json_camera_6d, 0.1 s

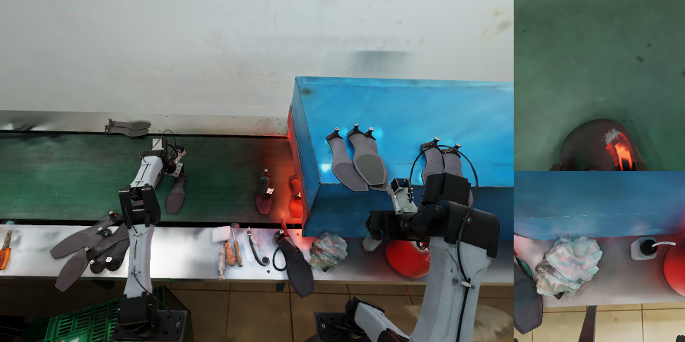R 346 148 606, -1 24 97, 100 5 0, 92. L -381 6 1111, 13 24 96, 95 26 -19, 41. Camera 856, 2 -67 -75
{"right": {"position": [0.346, 0.148, 0.606], "rotation": [0.046, -0.970, 0.240, 0.999, 0.046, -0.004], "gripper": 0.092}, "left": {"position": [-0.381, 0.006, 1.111], "rotation": [0.294, -0.937, 0.190, 0.947, 0.258, -0.190], "gripper": 0.041}}

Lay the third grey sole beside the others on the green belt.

{"right": {"position": [0.346, 0.147, 0.606], "rotation": [0.046, -0.970, 0.239, 0.999, 0.046, -0.004], "gripper": 0.092}, "left": {"position": [-0.382, -0.009, 1.101], "rotation": [0.290, -0.945, 0.153, 0.949, 0.263, -0.173], "gripper": 0.042}}
